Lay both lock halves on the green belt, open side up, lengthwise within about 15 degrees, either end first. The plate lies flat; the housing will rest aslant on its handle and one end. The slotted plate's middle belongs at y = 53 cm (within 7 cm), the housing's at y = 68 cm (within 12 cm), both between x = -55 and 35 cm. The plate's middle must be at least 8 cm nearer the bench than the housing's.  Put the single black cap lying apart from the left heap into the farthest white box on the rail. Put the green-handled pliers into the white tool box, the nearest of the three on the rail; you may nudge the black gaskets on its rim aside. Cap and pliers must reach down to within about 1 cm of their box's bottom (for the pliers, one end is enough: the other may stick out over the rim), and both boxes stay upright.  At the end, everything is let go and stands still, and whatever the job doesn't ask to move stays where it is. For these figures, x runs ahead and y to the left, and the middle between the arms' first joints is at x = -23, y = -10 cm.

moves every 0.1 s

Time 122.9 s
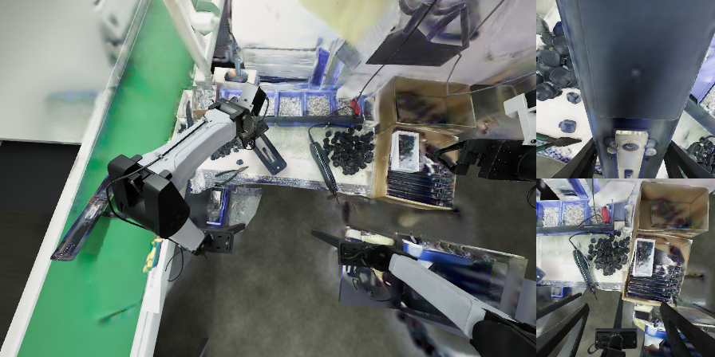C576 R602582282503587548600500493095 L478637327505594533580477555076

L499503499
hold
hold
hold
L487499498499502500490
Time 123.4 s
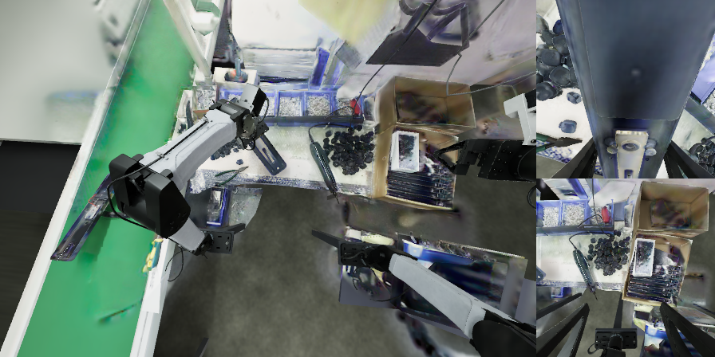C576 R602582282503587548600500493095 L478638327505595532581477555076

L474497495498505501490
L463495492497507501490
L456487491497509501490
L456477491499511500490
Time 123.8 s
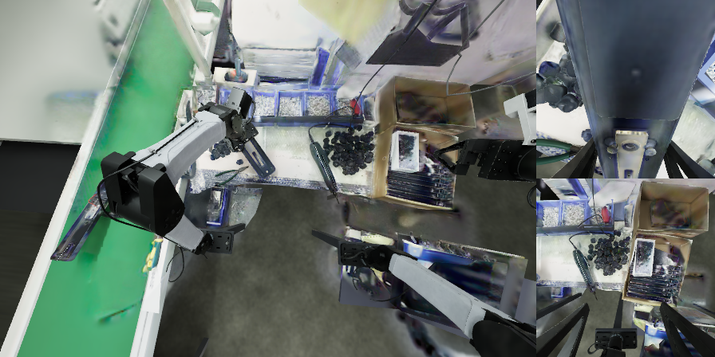C576 R602582282503587548600500493095 L466642325502597526583484554076

L472474491501511499490
L474476489500512498490
L471481486498513499490
L465484483497513499490
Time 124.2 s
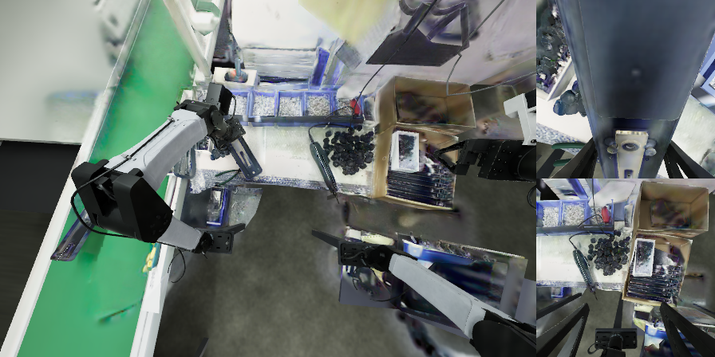C576 R602582282503587548600500493095 L455639324504597525586484548076

L471485485497511499490
L470483485498511499490
L471482486498513499490
L466482484497514499490
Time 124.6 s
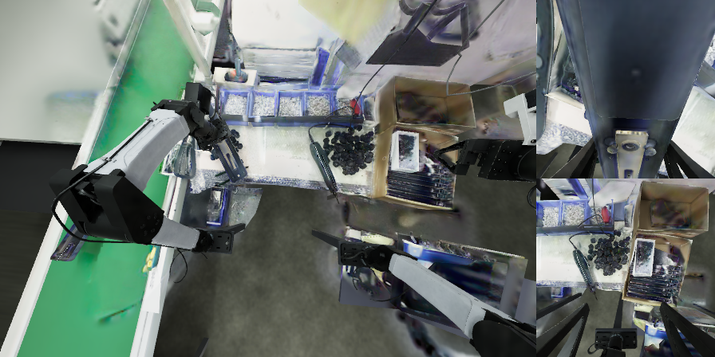C576 R602582282503587548600500493095 L443638322504597522590487543076

L475484485498512499490
L472484485497511499490
L471484485498512499490
L466483485497513499490
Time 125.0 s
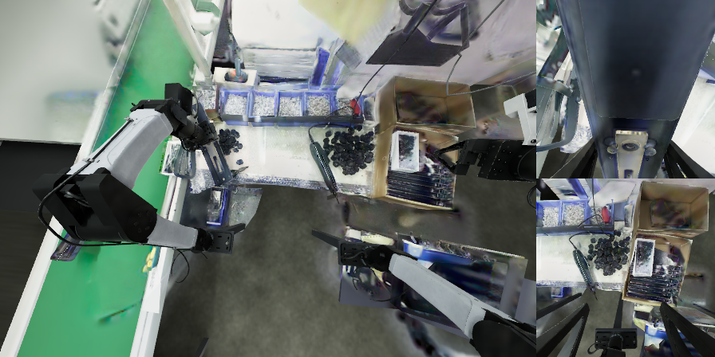C576 R602582282503587548600500493095 L431638320503598518592490537076

L474482488499511498490
L473481490499512499490
L472480492499513499490
L467480492499514499490
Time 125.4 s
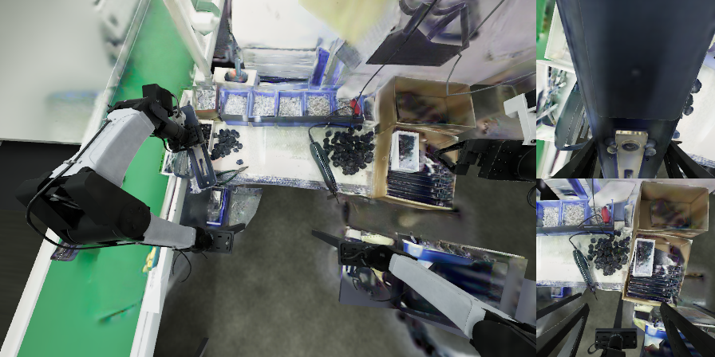C576 R602582282503587548600500493095 L419636317503599515595493530076

L475484493498511498490
L474490491496511498490
L473495490495513498490
L468496489494514498490
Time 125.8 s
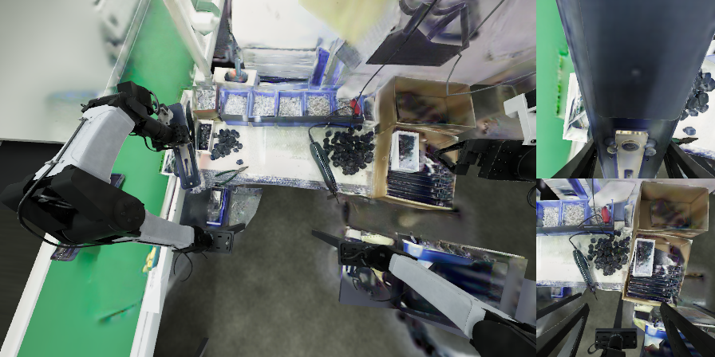C576 R602582282503587548600500493095 L407634316502599514597495523076

L476495490495511497490
L474494491495511497490
L473494491495512497490
L468495490495513498490
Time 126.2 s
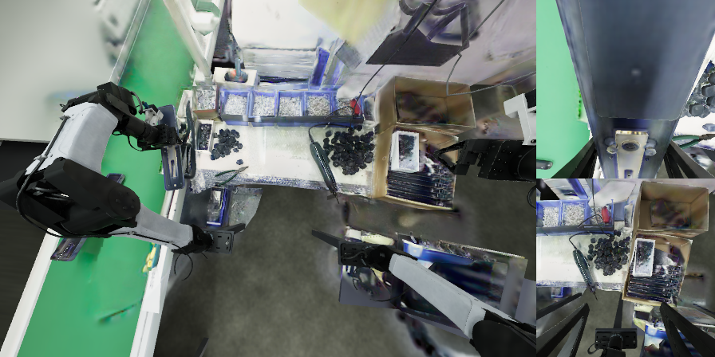C576 R602582282503587548600500493095 L395635316501599511599497516076

L476496490495511497490
L474496489495510498490
L474496489494511497490
L468496489494512497490
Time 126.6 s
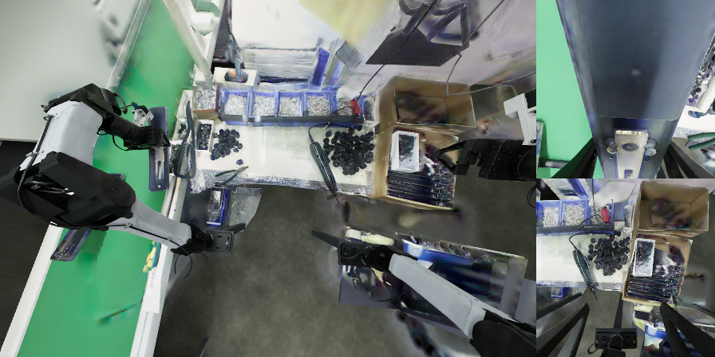C576 R602582282503587548600500493095 L384635315500600508600499509076

L476496490495510497490
L475499488494510497490
L475501487494511497490
L470504488493512497490
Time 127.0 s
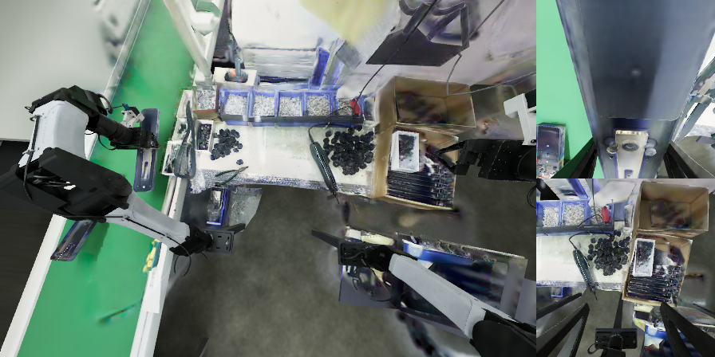C576 R602582282503587548600500493095 L371637315499600505600501502076

L480503489494510497490
L483511488495508496490
L487518488495508496490
L490519491496507496490
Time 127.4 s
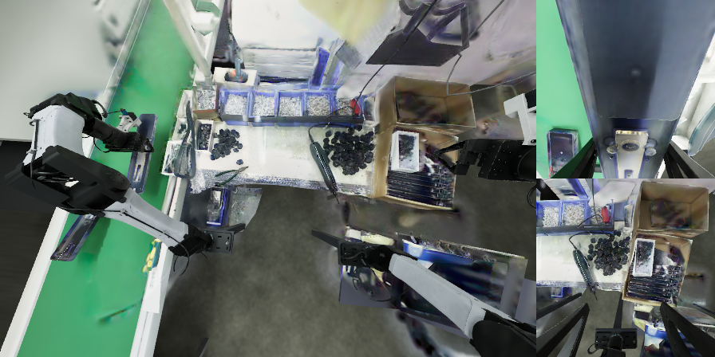C576 R602582282503587548600500493095 L363642313499600501600501496076

L492526494497506496490
L495526496499504497490
L499526496499503497490
L504520494498503496490
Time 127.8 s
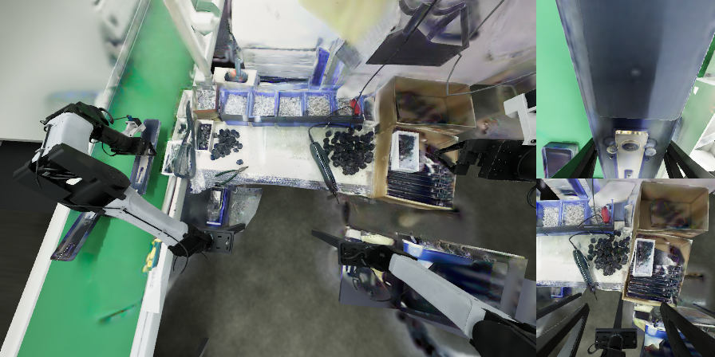C576 R602582282503587548600500493095 L359651313497600501600503494076

L505519494498502495490
L505517494498502496490
L506516494498502496490
L506515493498501495490
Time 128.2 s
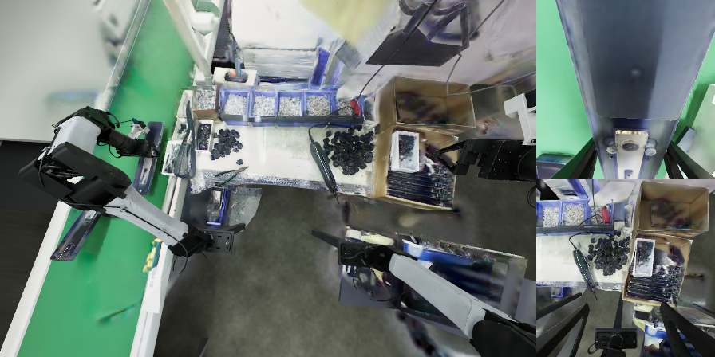C576 R602582282503587548600500493095 L359656314497600501600503493076

L507514492498501495490
L507512492498501495490
L507511491498501495490
L507511492498501495490
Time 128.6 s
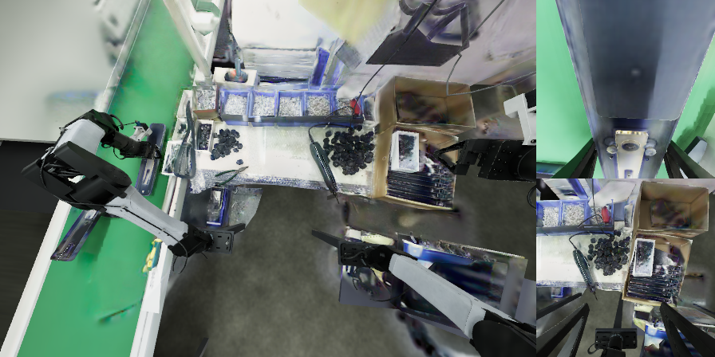C576 R602582282503587548600500493095 L359659314497600502600503493076

L507511492497501495490
L507508492497501494490
L508506491497501494490
L508502491497501494490
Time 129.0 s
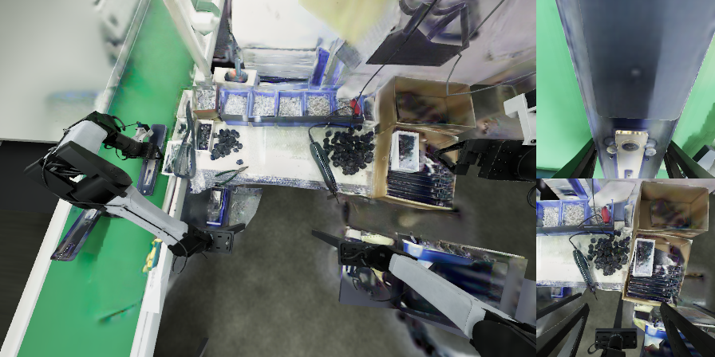C576 R602582282503587548600500493095 L358661314497600502600503493076

L508502491497501495490
L508502491497501495490
L508502491497501495490
L508502491497501495490
L508502492497501495490
L507501494498501496490
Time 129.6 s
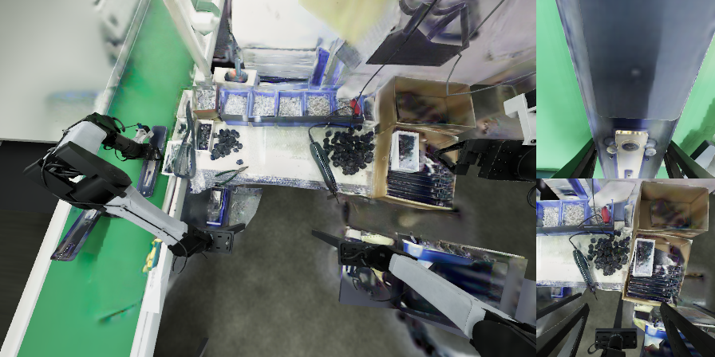C576 R602582282503587548600500493095 L359661312499600500600501492076

L506501497499500497490
L504500499
L504500499
L504500499
L504500499
L504500499
L504500499
L504500499
L504500499
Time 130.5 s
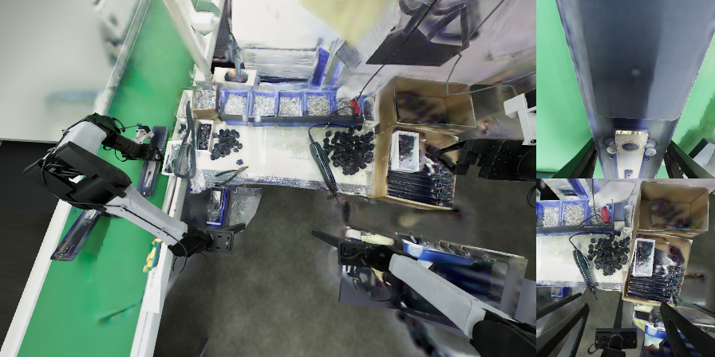C576 R602582282503587548600500493095 L359661312500600500600500492076

L503501499
L503501499
L502501500
hold
hold
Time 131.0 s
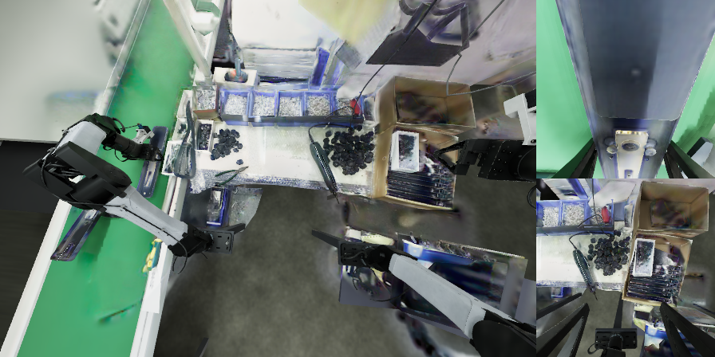C576 R602582282503587548600500493095 L360661312501600500600499492076

L501501499500500500519
L501501499500500500519
L501501499500500500517
L495502501
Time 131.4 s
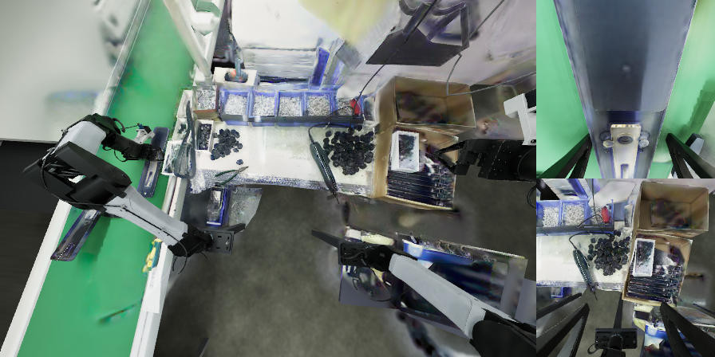C576 R602582282503587548600500493095 L361661311503600499600497492094

L495502501
L495502501
L495502501
L495502501
L495502501
L496502501
L496502501
L497502501
